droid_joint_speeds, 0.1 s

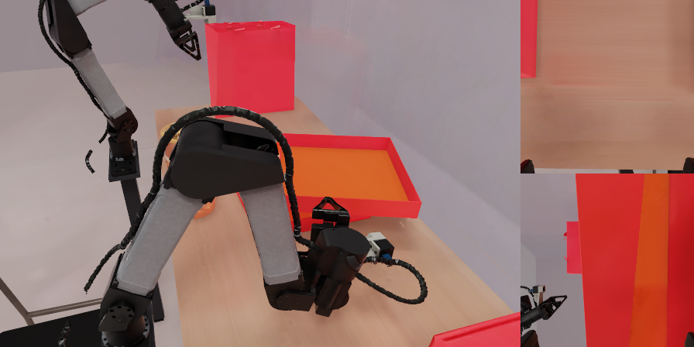R joints -14 119 41 65 -79 77, 392 -236 111, 41 91 -4, -1 -4 -100, 92. L joints 21 71 89 -82 10 19, 248 374 298, 46 0 -89, 0 -100 0, 92. Camera 92 -737 586, 26 80 -54, 95 -30 1

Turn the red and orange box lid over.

[0.09, 0.06, -0.03, 0.31, 0.13, 0.19, 0.00, 0.00, 0.00, 0.00, 0.00, 0.00, 0.00, 0.00]
